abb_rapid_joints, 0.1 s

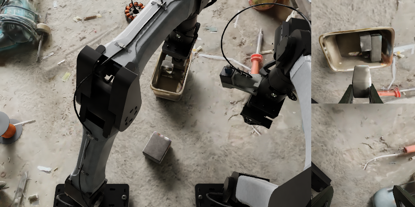R joints -13 79 65 -77 0 -72, 214 -237 149, -1 0 -100, 86 -50 -1, 89. L joints -33 127 125 -86 0 -102, 363 -49 153, 3 -2 -100, 93 -37 3, 24. Camera -2 9 724, 36 1 -93, 0 -100 -1
T_ROB_R: MoveAbsJ [-12.6,79.2,65.1,-76.7,0.1,-72.4], vmax, fine, tool0;
T_ROB_R: g_MoveTo 88.7;
T_ROB_L: MoveAbsJ [-33.4,127.1,125.2,-86.1,0.0,-101.6], vmax, fine, tool0;
T_ROB_L: g_MoveTo 23.8;

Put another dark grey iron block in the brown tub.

T_ROB_R: g_MoveTo 89.7;
T_ROB_L: MoveAbsJ [-34.1,128.7,124.5,-85.4,0.2,-106.4], vmax, fine, tool0;
T_ROB_L: g_MoveTo 0.0;
